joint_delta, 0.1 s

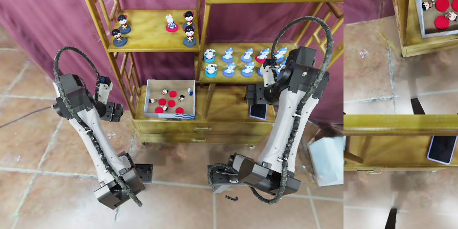R joints -23 64 91 -91 -10 -20, 197 -279 316, 46 0 -89, 0 -100 0, 93. L joints 34 53 71 -84 20 39, 174 275 264, 51 -8 -86, -17 -98 -2, 92. Camera -196 17 839, 52 3 -85, 2 -100 -2

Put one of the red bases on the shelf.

L372456439525461413496
